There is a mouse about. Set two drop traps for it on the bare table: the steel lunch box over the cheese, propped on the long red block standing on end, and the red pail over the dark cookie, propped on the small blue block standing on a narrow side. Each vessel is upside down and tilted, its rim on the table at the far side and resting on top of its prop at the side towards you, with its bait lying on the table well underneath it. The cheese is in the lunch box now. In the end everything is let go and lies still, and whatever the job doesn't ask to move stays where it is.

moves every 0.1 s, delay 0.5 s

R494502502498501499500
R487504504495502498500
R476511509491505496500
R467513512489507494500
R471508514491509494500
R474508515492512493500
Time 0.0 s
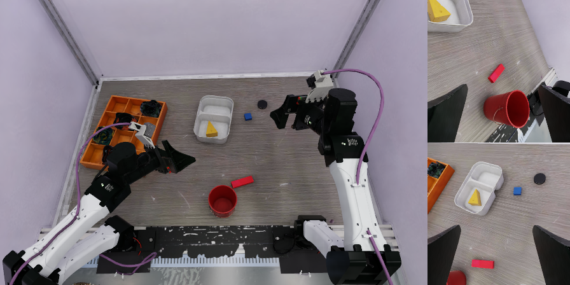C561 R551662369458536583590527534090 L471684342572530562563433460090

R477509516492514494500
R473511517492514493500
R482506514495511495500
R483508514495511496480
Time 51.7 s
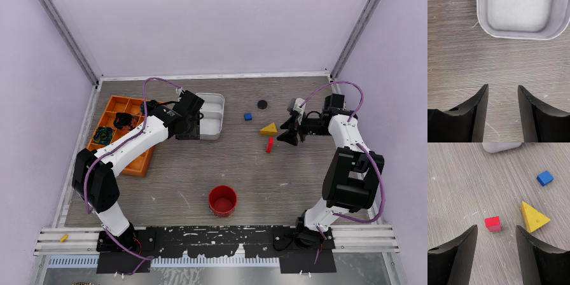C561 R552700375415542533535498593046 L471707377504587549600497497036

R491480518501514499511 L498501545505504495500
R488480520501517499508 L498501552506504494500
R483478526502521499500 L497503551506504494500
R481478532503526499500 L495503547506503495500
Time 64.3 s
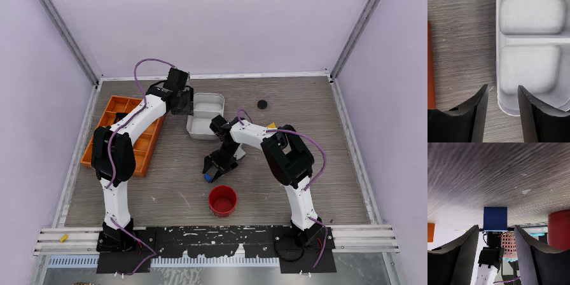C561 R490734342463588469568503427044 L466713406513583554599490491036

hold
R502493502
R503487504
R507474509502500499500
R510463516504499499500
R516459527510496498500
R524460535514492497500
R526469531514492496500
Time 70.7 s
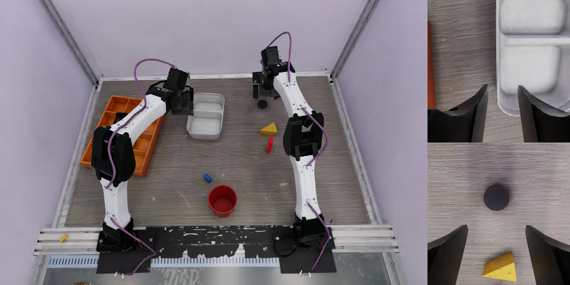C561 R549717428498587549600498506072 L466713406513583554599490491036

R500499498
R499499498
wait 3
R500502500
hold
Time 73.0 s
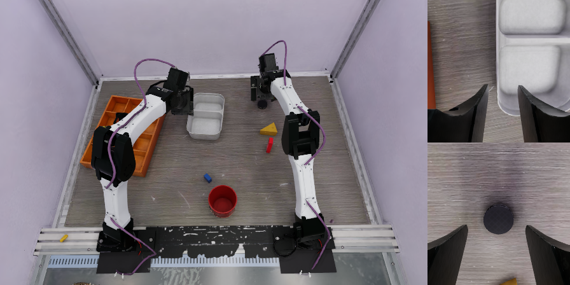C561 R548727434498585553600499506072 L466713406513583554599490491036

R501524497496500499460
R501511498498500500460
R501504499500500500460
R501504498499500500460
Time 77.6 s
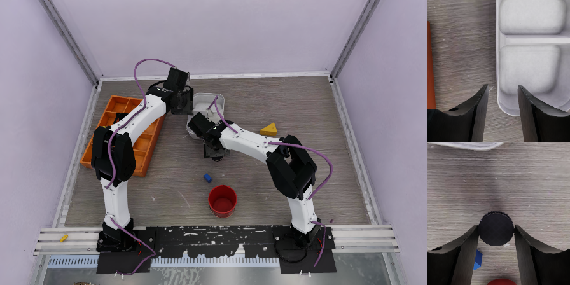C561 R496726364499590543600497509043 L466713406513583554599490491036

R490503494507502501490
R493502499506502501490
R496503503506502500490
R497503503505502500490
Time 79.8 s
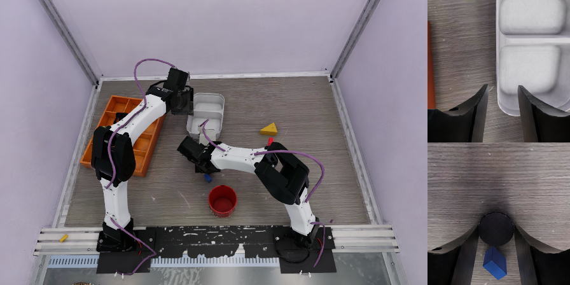C561 R488735356497586551600500506043 L466713406513583554599490491036

R501502498499499499524
R501502498499499499523
R500500500500500500500
R500500500
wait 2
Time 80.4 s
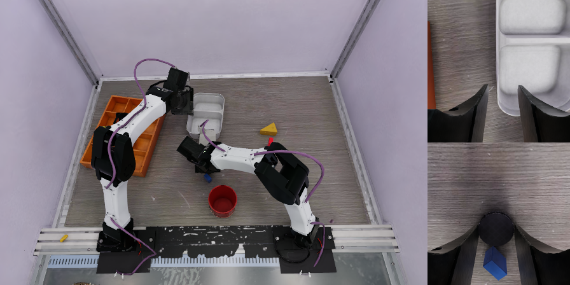C561 R488735356497586551600500506053 L466713406513583554599490491036

hold
hold
hold
L501508502
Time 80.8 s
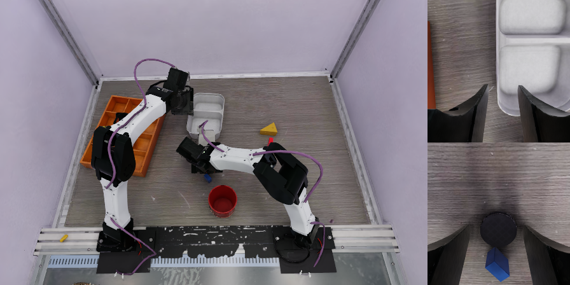C561 R487735356497585552600500506065 L466713406513583554599490491036

L501515503
L502525506500501501500
L503532508
L503534510
L503536510
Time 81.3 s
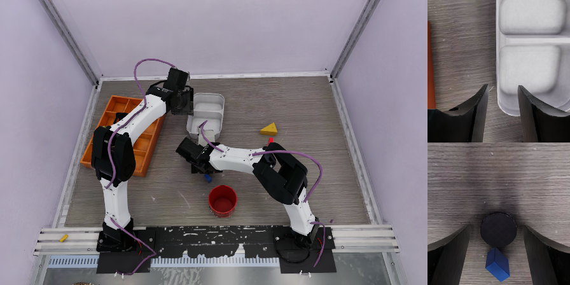C561 R487735356497585552600499506065 L466713406513583554599490491036

L502531506
L502527506
L502524505
L502524506
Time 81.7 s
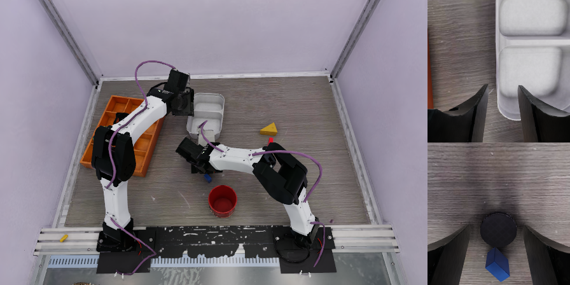C561 R487735356497585552600499506065 L467715407514583555599490490036

L501527505
L500528504498501502500
L500525503498501502500
L500523502498501502500
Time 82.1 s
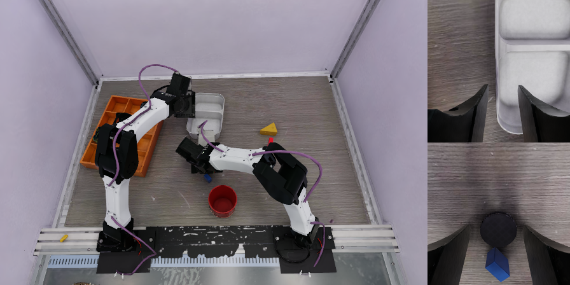C561 R487735356497585552600499506065 L467720408514583555599490490036

L500522502498501502500
L500521502
L499521501498501502500
L499520501498501502500
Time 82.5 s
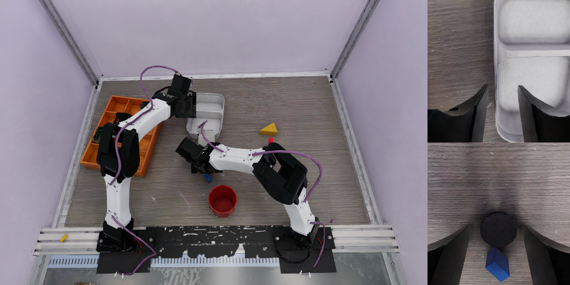C561 R487735356497585552600499506065 L468723409514582555599490490036

L499518500498501502500
L499517500498501502500
L499518500497501502500
L499517499497501502464
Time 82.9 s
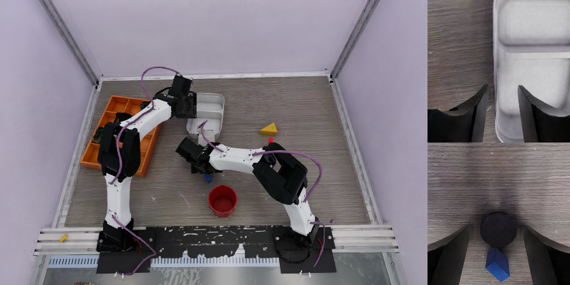C561 R487735356497585552600499506065 L468724410514582555599490490036

L499512499498501501464
L499503500500501500476
hold
hold
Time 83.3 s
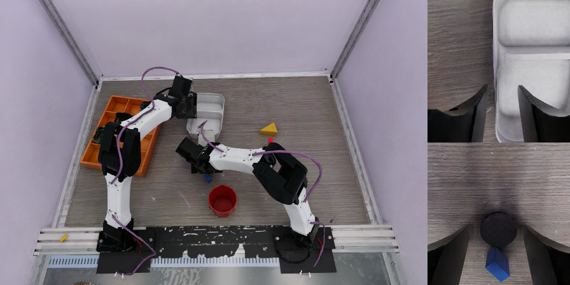C561 R487735356497585552600499506065 L468726410514582555599490490036

L499499499
L499499498
L499499498
L498499499
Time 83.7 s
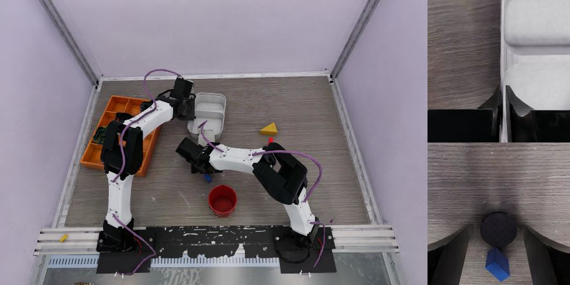C561 R487735356497586552600499506065 L468729410514583554599490490004

L498499499
L498499499
L499500498
L498500499
L498500499
L498500499
hold
L498500499
L498500499
L498500499
R500494498 L499493498
R500488497 L499486498
R501475495502500501500 L501477497500498496497
R501463495504499502500 L503468497501495492497
R505451502510499506500 L509464495502492484497
R506439510517498510500 L516460496505489476497
R508432519523497515500 L523456499508487470497
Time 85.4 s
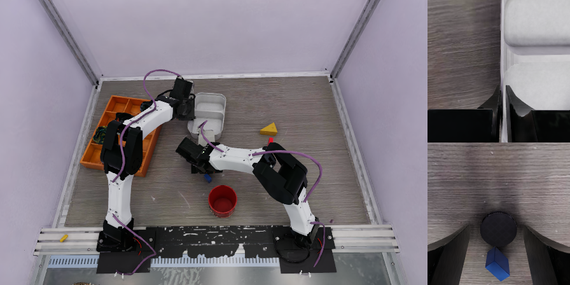C561 R487735355497586551600499506065 L468729410514583554599490489004

R511433527528496517500 L529451506511485465497
R507448529525497513500 L530450516513488468497
R508449534527498513500 L534446520514488466497
R509446538528498515500 L537442520515487464497
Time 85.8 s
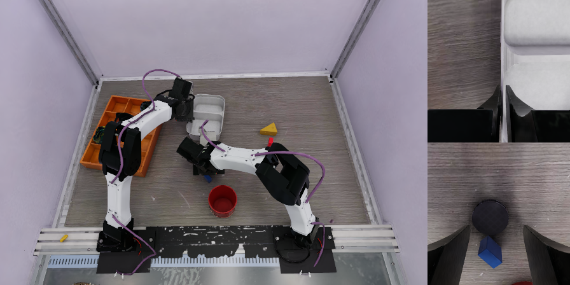C561 R490732352499588548600498506065 L467728407513585551599490490004

R509454532525499512500 L533445519514489467497
R511444535527499514526 L535443517515489466497
R508438537530498517526 L538439518516489464497
R508449532526499513519 L536442517515491467497
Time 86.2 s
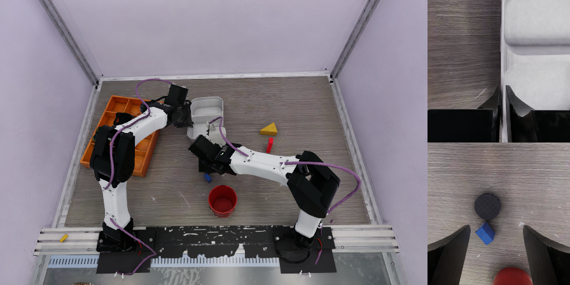C561 R494719353484579559599511511065 L468727401520583552597475501004

R511445533527499515500 L537439517516490465497
R510440534529498517500 L541436516517490463497
R508450528525498514500 L538439515516492467497
R511445529527498516500 L539437514516492465497
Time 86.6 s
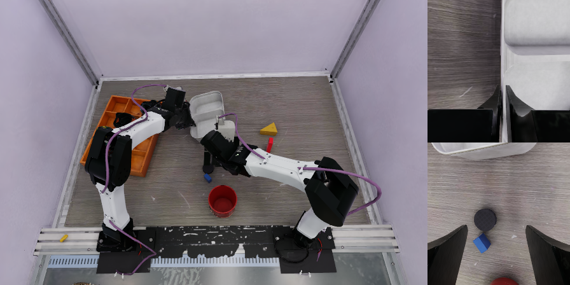C561 R499713358476569569597518516089 L471725400527577558591460511004

R502449524523498513500 L534437518516494470497
R507449524525497514500 L534436516516493467497
R505452521522499512500 L531437516515494471497
R509450522525499514500 L533437515516493468497
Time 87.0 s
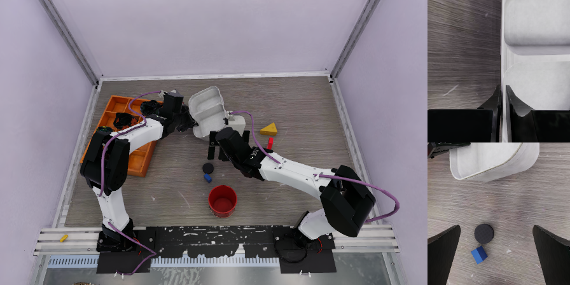C561 R505707364470556577595525519090 L474724399532570563582446518004

R509448521526498514500 L533436514517493468497
R511448521527498515500 L532436514517492467497
R508450518524499512500 L528437515516494471497
R505449516524499512500 L526435517516494472497
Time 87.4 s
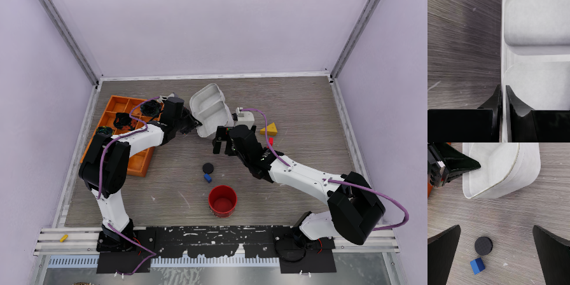C561 R506702368464546581592530524090 L477722398536565567575437521004

R504450514523499511500 L524434517517494472497
R507454513523500511500 L523437515516494472497
R509455513522501511500 L524439513516495473497
R508455512522501511500 L524439513515495473497
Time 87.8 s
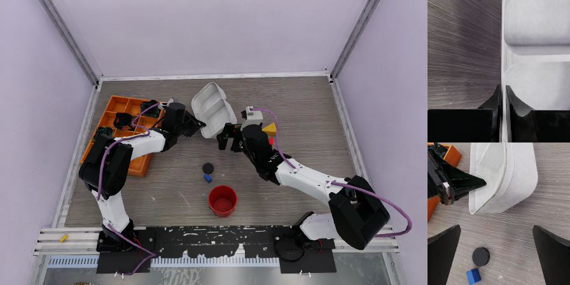C561 R510700372459535585589535529090 L481722397539558571565428524004

R508456512522500510500 L523438514516495473497
R509458512522501510500 L523440513515495473497
R507462509520501508500 L520443513514496475497
R505466507517501506500 L519445513514497478497
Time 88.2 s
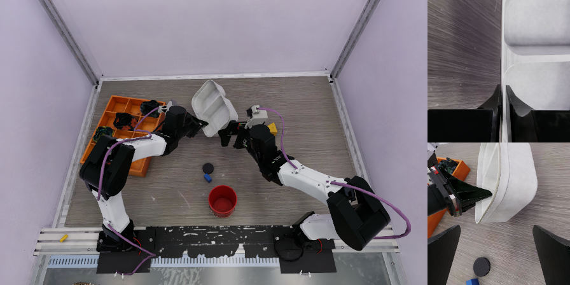C561 R512696375455523586586538534090 L483720397541552575555420525004

R504468505515501505500 L517447513513498481497
R504469505514502504500 L516450512512499482497
R505472505513503503500 L516452511511500483497
R505474504512503503500 L516453510511500483497
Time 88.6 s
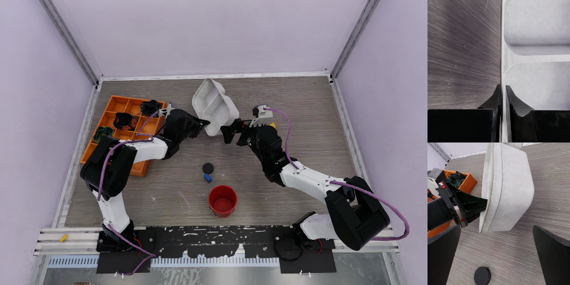C561 R513693377453513588583541538090 L485718397541545579547415524004

R505476504511503503500 L515455510511500485497
R504478503509503503500 L513458509510501487497
R504480503507503503500 L510464509509501490497
R504484502505502503500 L507469508508500492497
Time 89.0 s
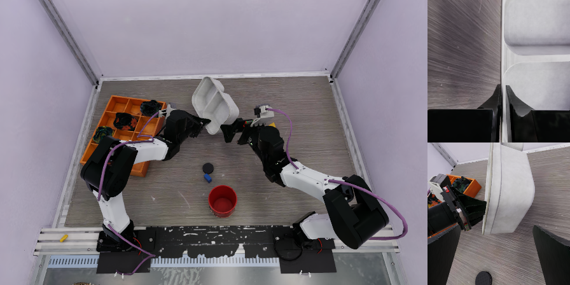C561 R513691377452510587582542540090 L485716398541543581544413523004

R502488501503501502500 L505476506507501495497
R501493500 L502485503504501498497
R501498500 L501494500
hold
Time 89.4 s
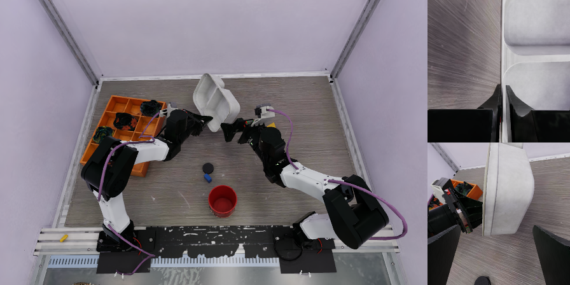C561 R513688378453503588582539542090 L488711399544536582535409521004

L499504499
L499505499
L499505499
L499505499
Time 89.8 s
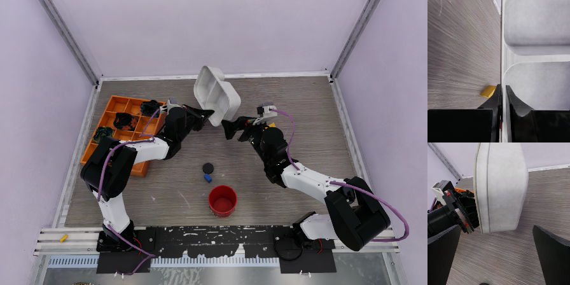C561 R514685378454499589581539543090 L489705401546528584530406515004

L499505499
R499502500 L499505499
L499505499
L499504499
L499504500
L499503500
hold
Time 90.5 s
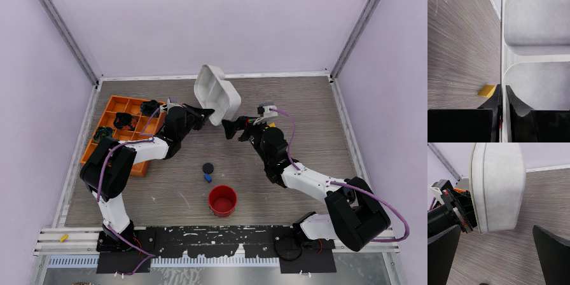C561 R514685378454500589582539543090 L489704401546527584530406514004

R499498500
R499498501
R499498501
R498498505
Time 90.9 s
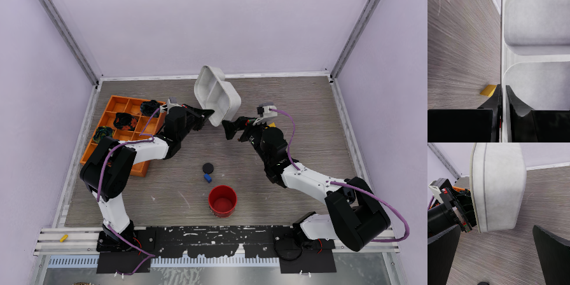C561 R514686378454501589582539542090 L489705400546529584531406515004

R496497509501500502500
R492498518500500503500
R489501524499500503500
R490501520500500503500
R490498518501499503500
R491496515501499504500
R490494517502499504500
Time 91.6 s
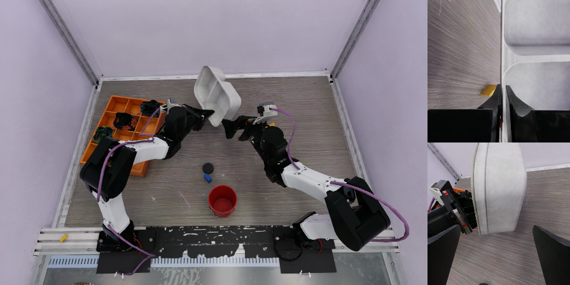C561 R514685379454500589582539542090 L489705400546529584532406515004

R492496513501499503500
R493498511501498503500
R493497509501498502500
R493498510
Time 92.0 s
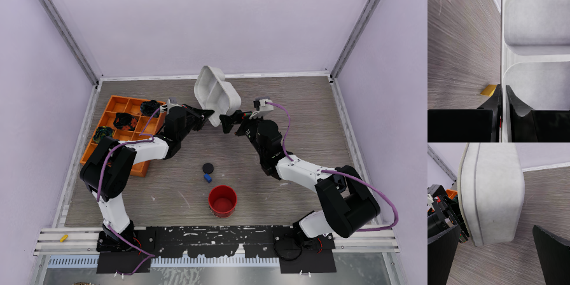C561 R512687385455502589582541540090 L489705400546529584532406515004

R492498510
R493500509
R493500509
R495500507
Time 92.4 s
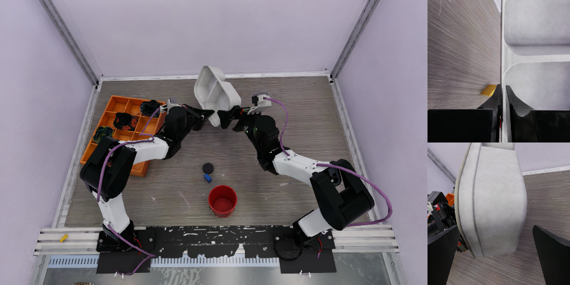C561 R511686389455501589581542540090 L489705400546529584532406515004

R496500505
R497500503
R497500502
R496500502
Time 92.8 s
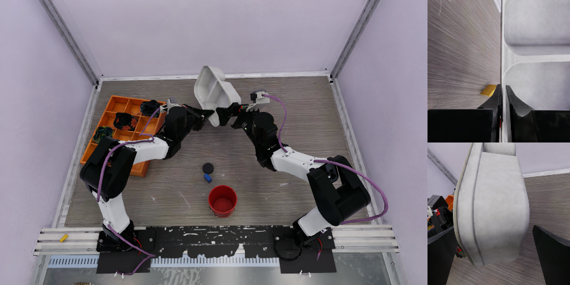C561 R509685391455501589581543541090 L489705400546529584532406515004

R496500502
R497500502501499501460
R498499501501500501460
R499498501501500501460
R499497500501500501460
R499497500501500501460
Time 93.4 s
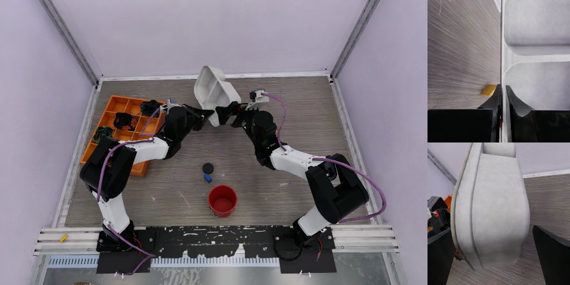C561 R509686392454501589581543541090 L489705400546529584532406515004

R499497500501500501460
R499497500
R500497500
R500497500
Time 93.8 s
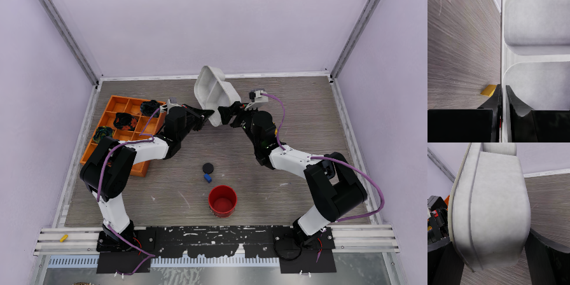C561 R508686393454501589580543541063 L489705400546529584532406515004

R500497500
R500497500
R500497500
R500497501
R500498500
R500498501
R500498500
R501498500
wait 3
L500501499500500500535
L500501499500500500535
L500502499499500500530
L500506498
L499508498497500501500
L499508498497500502500
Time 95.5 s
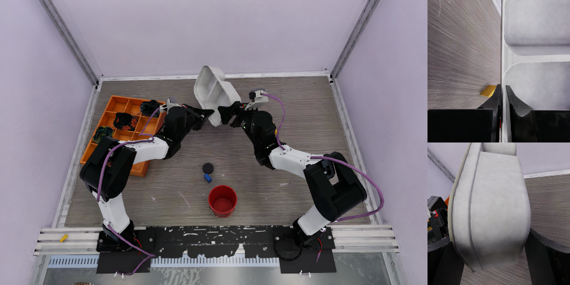C561 R508686393454500589580543541063 L489705401546528584531406514005

L499507498497500502500
L499507498
L499507498
L495502494
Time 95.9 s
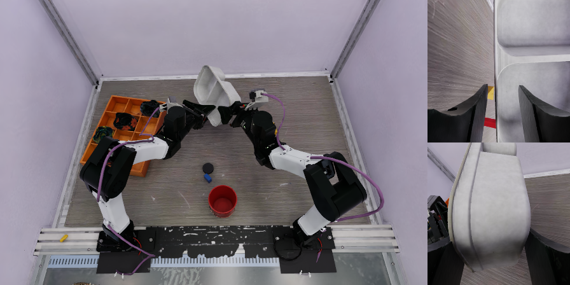C561 R508686393454500589580544541063 L489703401546526585530405513037

L491498490
L482491481
L473487473
L476491477
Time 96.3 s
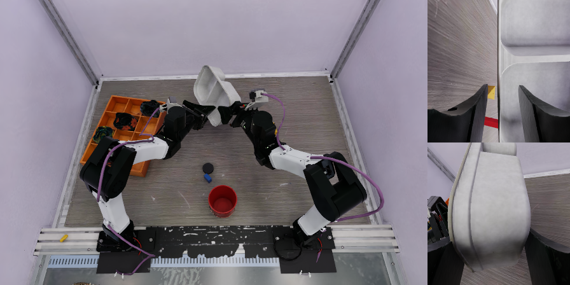C561 R508686393454500589580544541063 L489704401546527584531406514037

L477487478500503499500
L478487478499505498500
L479492475497506499500
R501498500501500498490 L480484473498508498500
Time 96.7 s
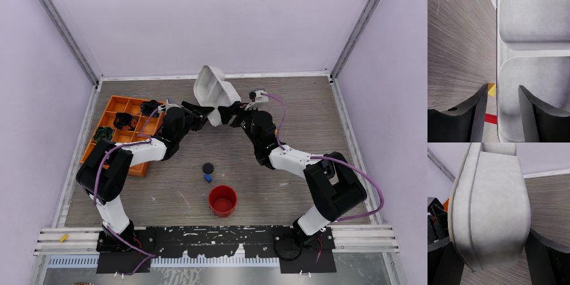C561 R508686393454500589580544541063 L487702397546528584531406514037

R502497500500500496490 L483479472499510497500
R503496499500500494490 L482480470498511497500
R502496499500500494490 L487493476497509498500
R504493498500500491490 L488495474496510498500
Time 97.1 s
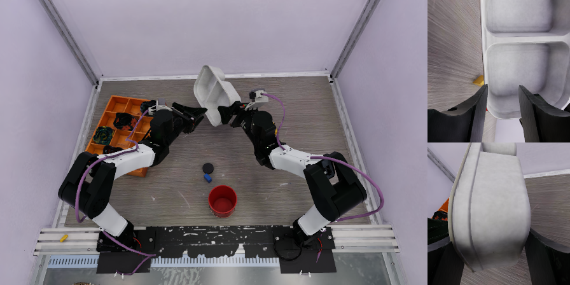C561 R508686393454500589580544541063 L481694391549525584528405512037

R506488498501500488490 L488497472495510498500
R507484499501500485490 L484493469495511497500
R506484499501500488490 L488494475496509498500
R507486499500500487490 L488492474497510497540
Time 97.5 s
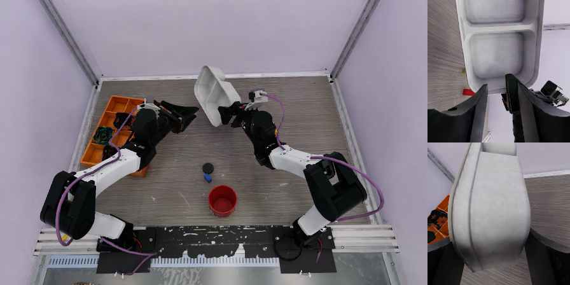C561 R509687393454502589582540542063 L474680383557518580523403505037

R509492499499500485490 L488496472495511497540
R511494498498501482490 L484493469495512496540
R509494499499501486490 L488496474495509497516
R511493498499501485490 L489496472496511497511
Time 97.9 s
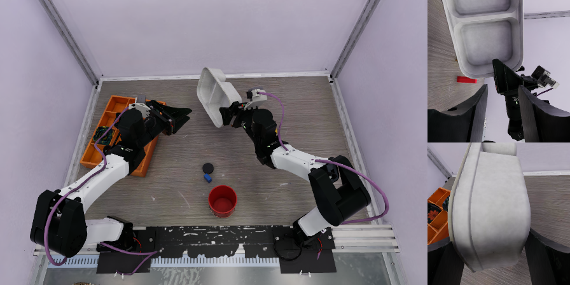C561 R510685392454505589585532542063 L471674377563516576521402503037

R512492498500501484490 L489498471495512496500
R513492498499501482490 L483495468495513495500
R512492499500501486490 L488498474495511496500
R513491498500502485490 L489498470496513496500
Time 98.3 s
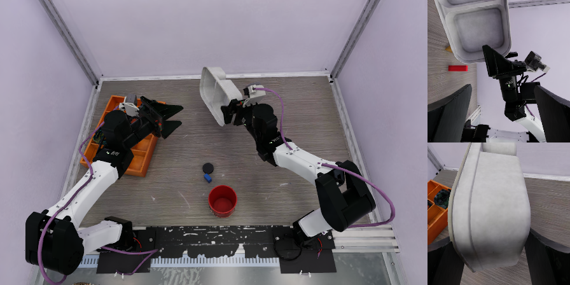C561 R511682392454510588588521543063 L466666370569511572517401499084

R514493497500502483490 L488500468495515495500
R515493497500502481490 L484499468495515494500
R517492496500501478490 L485500469495514494500
R519492496501501475490 L490502471495515494500
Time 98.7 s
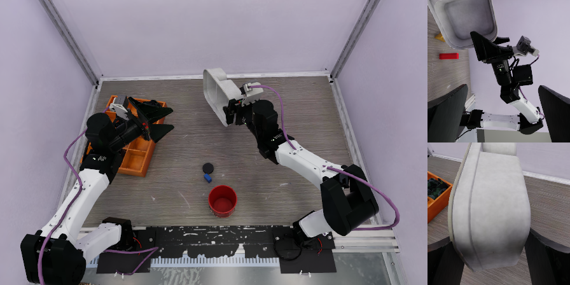C561 R512681391455515588589508545063 L461660362575507566512401496090

R521494495500501473490 L495507481495512496500
R522496494500501471490 L498509490496509497500
R523500493500501470490 L500509497497505498500
R523502492500501469490 L500510501497503499500
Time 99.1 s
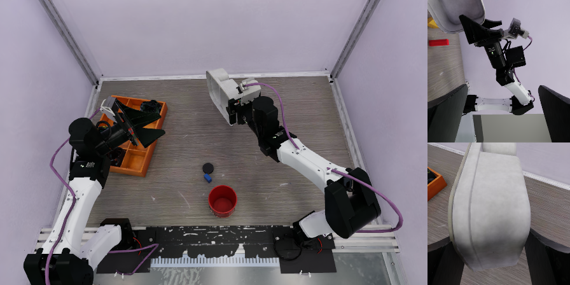C561 R515679391457521588589495545063 L455654354581502559507400494090

R522504491500501469490 L499511503497501500500
R521504491500501469490 L498511504497500500500
R521505491501501469490 L498511505
R521506491501501469490 L498509505
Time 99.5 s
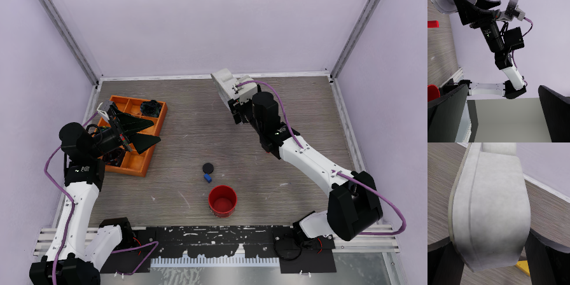C561 R519678391463528588586474545063 L454653347587500550502400495090

R522507492501501469490 L499504504
R522511491501501468490
R523518490500501468490
R524525489499501467490
